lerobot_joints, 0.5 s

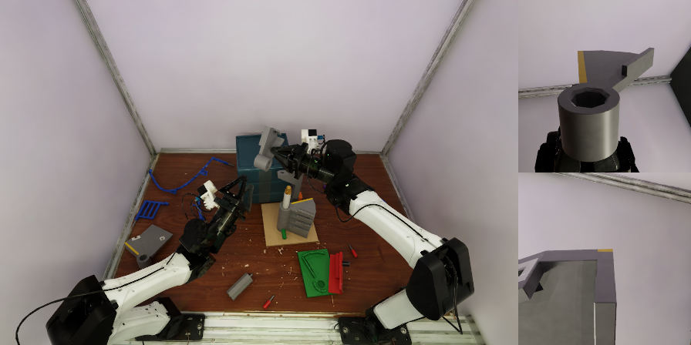R joints 26 89 74 11 -32 76, 401 -4 363, 52 85 -5, 15 -14 -98, 6. L joints -44 66 31 56 -11 -89, 299 79 335, 82 -48 32, -25 21 95, 63. Camera -110 35 874, 64 1 -77, 2 -100 0
{"right_j1.pos": 25.6, "right_j2.pos": 88.5, "right_j3.pos": 73.6, "right_j4.pos": 11.3, "right_j5.pos": -32.5, "right_j6.pos": 75.9, "right_grip.pos": 6, "left_j1.pos": -43.6, "left_j2.pos": 66.4, "left_j3.pos": 30.6, "left_j4.pos": 55.7, "left_j5.pos": -11.3, "left_j6.pos": -88.8, "left_grip.pos": 64}

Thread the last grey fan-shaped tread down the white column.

{"right_j1.pos": 25.6, "right_j2.pos": 88.5, "right_j3.pos": 73.6, "right_j4.pos": 11.3, "right_j5.pos": -32.5, "right_j6.pos": 75.9, "right_grip.pos": 0, "left_j1.pos": -41.2, "left_j2.pos": 78.2, "left_j3.pos": 42.2, "left_j4.pos": 54.8, "left_j5.pos": -8.9, "left_j6.pos": -89.5, "left_grip.pos": 65}
